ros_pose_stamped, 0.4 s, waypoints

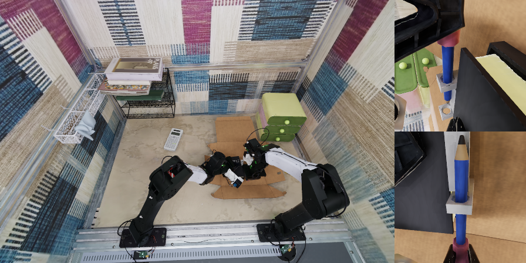R 238 -206 50, -4 14 -99, 6 -99 -14, 12. L 321 -166 45, 35 -85 -40, -14 38 -91, 0. Camera -109 46 883, 63 0 -78, -3 -100 -3
right_pose: {position: {x: 0.2384, y: -0.2061, z: 0.0502}, orientation: {x: -0.997, y: -0.029, z: 0.019, w: 0.071}}
right_gripper: {position: 0.0120}
left_pose: {position: {x: 0.3208, y: -0.1656, z: 0.0454}, orientation: {x: -0.155, y: 0.823, z: -0.535, w: 0.112}}
left_gripper: {position: 0.0000}

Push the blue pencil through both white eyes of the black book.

right_pose: {position: {x: 0.2454, y: -0.2072, z: 0.0501}, orientation: {x: -0.997, y: -0.037, z: 0.007, w: 0.067}}
right_gripper: {position: 0.0000}
left_pose: {position: {x: 0.3161, y: -0.1599, z: 0.0340}, orientation: {x: -0.162, y: 0.836, z: -0.514, w: 0.102}}
